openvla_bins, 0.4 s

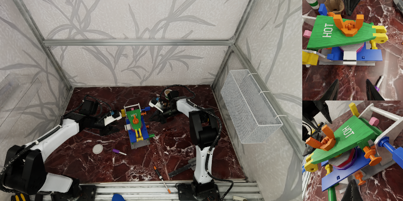R -1 111 904, -88 39 29, 11 -42 90, 0. L -187 144 835, 68 27 68, 30 75 -60, 43. Camera 892, 0 -63 -78

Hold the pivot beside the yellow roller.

168 126 107 152 163 151 0 114 142 123 129 126 177 119
